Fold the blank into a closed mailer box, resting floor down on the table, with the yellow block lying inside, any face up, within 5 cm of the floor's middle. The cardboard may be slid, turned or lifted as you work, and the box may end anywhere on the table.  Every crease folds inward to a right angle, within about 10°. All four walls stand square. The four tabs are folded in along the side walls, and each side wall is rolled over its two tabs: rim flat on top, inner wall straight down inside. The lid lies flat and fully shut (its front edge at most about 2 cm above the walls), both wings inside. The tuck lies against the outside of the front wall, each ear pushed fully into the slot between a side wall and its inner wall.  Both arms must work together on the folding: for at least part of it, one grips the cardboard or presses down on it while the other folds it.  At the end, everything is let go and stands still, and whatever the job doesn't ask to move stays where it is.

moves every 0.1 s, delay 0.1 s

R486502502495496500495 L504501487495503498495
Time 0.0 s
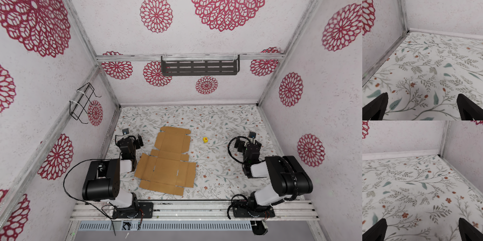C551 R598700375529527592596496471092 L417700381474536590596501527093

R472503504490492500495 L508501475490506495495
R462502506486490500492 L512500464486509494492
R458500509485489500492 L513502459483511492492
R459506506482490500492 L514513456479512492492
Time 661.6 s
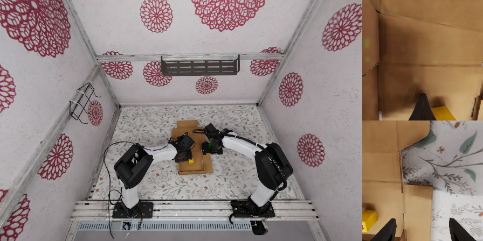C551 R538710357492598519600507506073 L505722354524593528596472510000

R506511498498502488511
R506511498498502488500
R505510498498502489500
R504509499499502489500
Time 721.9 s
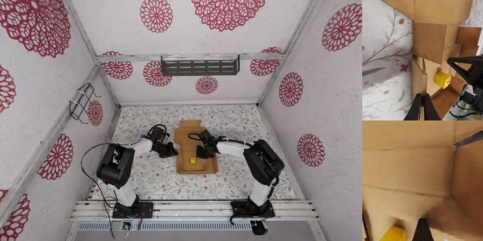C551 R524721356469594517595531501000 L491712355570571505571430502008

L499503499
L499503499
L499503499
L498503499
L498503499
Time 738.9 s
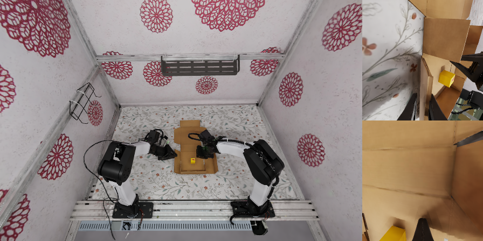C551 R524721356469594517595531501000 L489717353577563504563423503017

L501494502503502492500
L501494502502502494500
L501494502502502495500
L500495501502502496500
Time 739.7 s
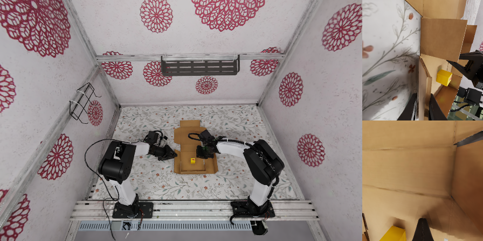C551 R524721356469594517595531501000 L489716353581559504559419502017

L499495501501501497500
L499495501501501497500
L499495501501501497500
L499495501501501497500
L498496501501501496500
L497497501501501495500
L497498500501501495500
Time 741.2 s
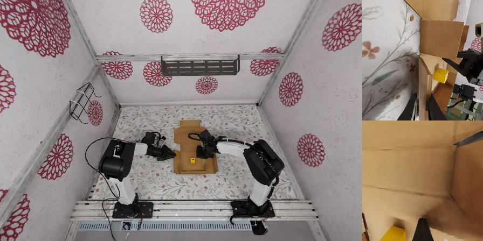C551 R524721356469594517595531501000 L488716354586551504551414502017

L498502500501500496500
L498502500501500497500
L498502500
L497502500
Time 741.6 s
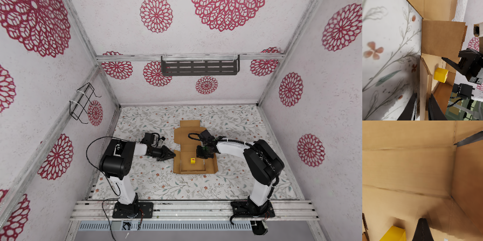C551 R524721356469594517595531501000 L487717354587549504549413502017

L497503500
L497503500
L497503499
L498502500
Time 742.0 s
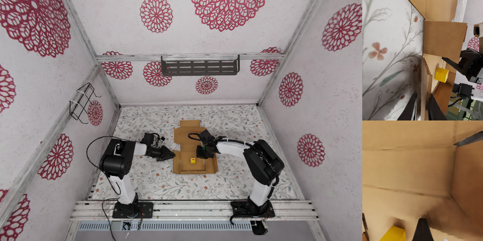C551 R524721356469594517595531501000 L487717354587548504548412502017

L498502499
L498501499
hold
hold
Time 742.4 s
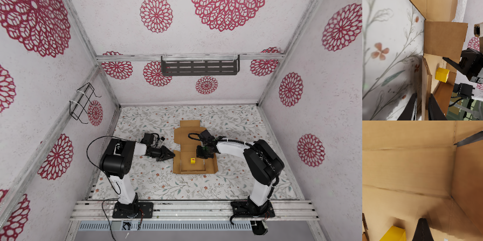C551 R524721356469594517595531501000 L486718354588548504548412501017

hold
hold
hold
hold
hold
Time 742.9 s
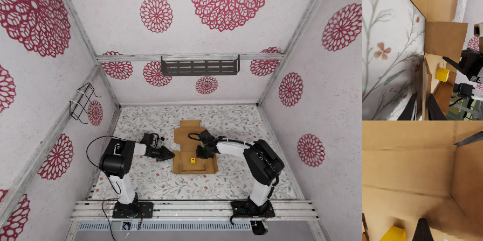C551 R524721356469594517595531501000 L486718354588548504548412501017

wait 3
L501499500500500500494
L501499500500500500494
L501499500500500500495
L500500500
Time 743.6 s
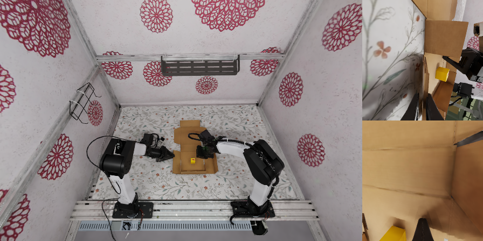C551 R524721356469594517595531501000 L486718354588547504547412501012

L500501501
L499502500
L499503500
L498503501
L498503501
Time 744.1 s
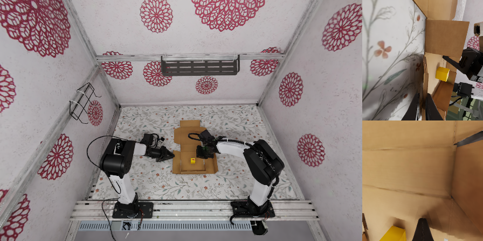C551 R524721356469594517595531501000 L486718354588547504547412501011

L498503501
L498503501
L498503501
L498502501
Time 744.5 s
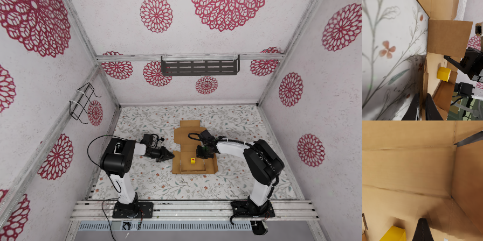C551 R524721356469594517595531501000 L485719354588547504547412501011

L499502501
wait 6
L500500501
L501499501
L502498501500500500509
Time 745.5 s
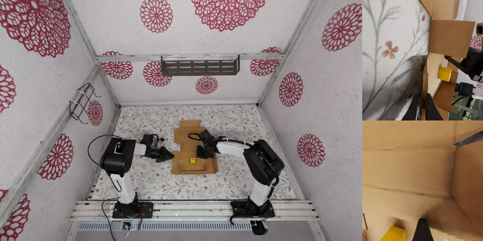C551 R524721356469594517595531501000 L485719354588547504547412501011

L502497501500500500509
L503496500500500500511
L504495500500500500506
L504495500
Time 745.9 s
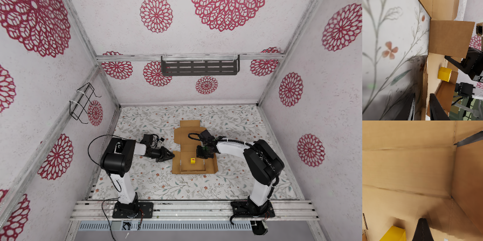C551 R524721356469594517595531501000 L485719354588547504547412501023

L503495500
L502495501
L503495501
L503495500
L503495500
L503495501
L503495501
L503495501
L503495501
L503495501
L502495501
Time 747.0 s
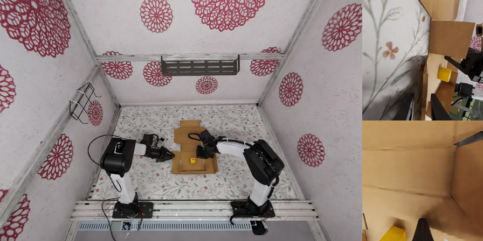C551 R524721356469594517595531501000 L485719354588547504547412502025

L502495501
L502495501
L502495501
L502495501
L502495501
L501496501501500500494
L500496501502500500494
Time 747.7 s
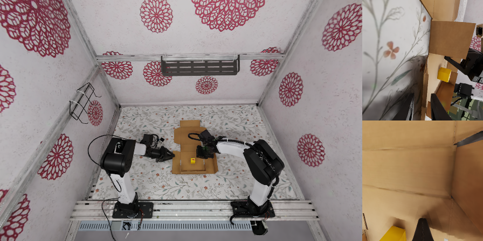C551 R524721356469594517595531501000 L485719354588547504547412503024

L499497501502500500489
L499498501501500499492
L498499501
L498500501
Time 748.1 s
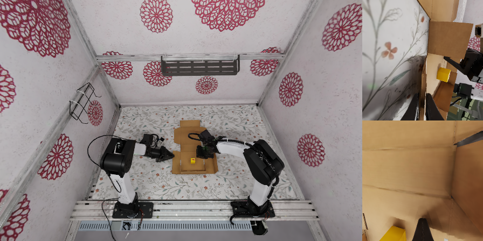C551 R524721356469594517595531501000 L485719354588547504547412502012

hold
hold
hold
hold
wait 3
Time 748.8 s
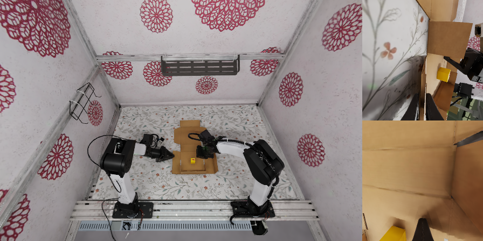C551 R524721356469594517595531501000 L485719354588547504547412501012

hold
hold
hold
hold
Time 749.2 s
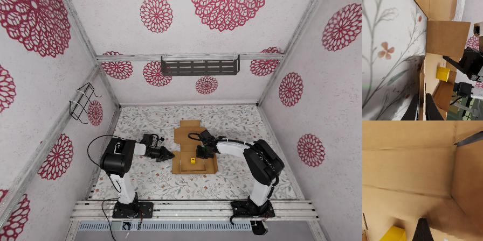C551 R524721356469594517595531501000 L485718354589546504546411501012

hold
L500501500500500500495
L500501500500500500495
L500501500500500500495
L500501499500500500495
L500501499500500500495
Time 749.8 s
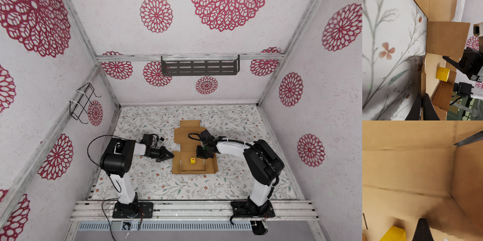C551 R524721356469594517595531501000 L485718354589546504546411501006

L500501499500500500495
L500501499500500500507
hold
hold
hold
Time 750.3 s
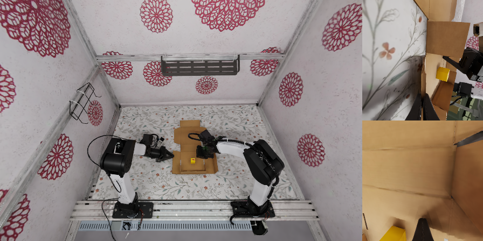C551 R524721356469594517595531501000 L485718354589546504546411501006

L500500499
L500499500
L501499500
L501498500
L501497499
L502497500
L502496500
L503495500
L503495500
L503494500
L503494500
L503493500
L504493500
L504492501
L504492501
L504491501
L505490501
L505490501
L505489501
L506489501
L506488501
L507488501
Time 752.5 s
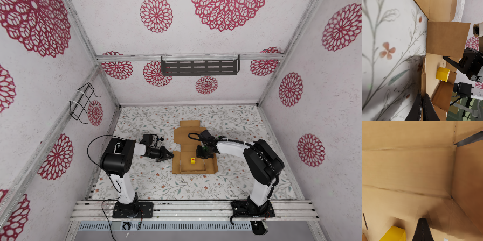C551 R524721356469594517595531501000 L485718354589546504546411501006

L507488501
L507488501
L507488501
L507488501
